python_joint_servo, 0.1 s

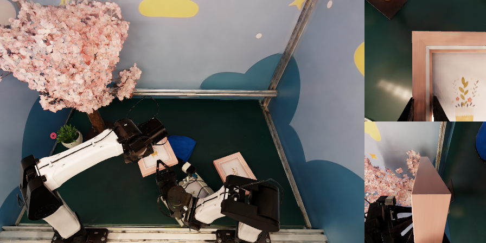R joints 74 95 25 69 49 90, 226 12 177, 91 41 -1, -1 1 -100, 19. L joints -50 97 92 -76 -26 -74, 270 99 196, 42 19 -89, 42 -91 0, 25. Camera -130 -75 868, 64 0 -77, 1 -100 0
right.servo_j([1.290, 1.655, 0.445, 1.213, 0.856, 1.573])
right.gripper.move(0.019)
left.servo_j([-0.874, 1.694, 1.599, -1.332, -0.454, -1.286])
left.gripper.move(0.025)

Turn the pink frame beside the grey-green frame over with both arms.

right.servo_j([1.288, 1.654, 0.447, 1.196, 0.851, 1.557])
right.gripper.move(0.000)
left.servo_j([-0.873, 1.704, 1.607, -1.343, -0.452, -1.283])
left.gripper.move(0.039)
